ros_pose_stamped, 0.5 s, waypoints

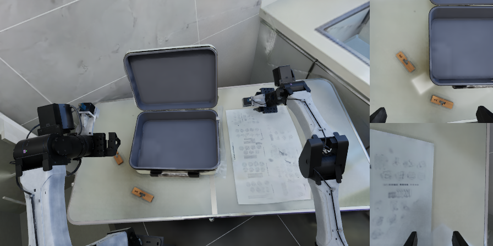R 580 -149 67, 33 47 -82, 90 11 42, 38. L 275 358 309, 48 1 -88, 3 -100 1, 95. Camera 18 -3 874, 50 17 -85, 9 -99 -14
right_pose: {position: {x: 0.5797, y: -0.1491, z: 0.0667}, orientation: {x: -0.596, y: -0.744, z: -0.300, w: 0.022}}
right_gripper: {position: 0.0377}
left_pose: {position: {x: 0.2752, y: 0.3580, z: 0.3087}, orientation: {x: -0.968, y: -0.014, z: -0.250, w: 0.000}}
left_gripper: {position: 0.0946}

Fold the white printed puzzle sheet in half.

right_pose: {position: {x: 0.5927, y: -0.1443, z: 0.0233}, orientation: {x: -0.607, y: -0.740, z: -0.288, w: 0.028}}
right_gripper: {position: 0.0365}
left_pose: {position: {x: 0.2751, y: 0.3580, z: 0.3088}, orientation: {x: -0.968, y: -0.014, z: -0.250, w: 0.000}}
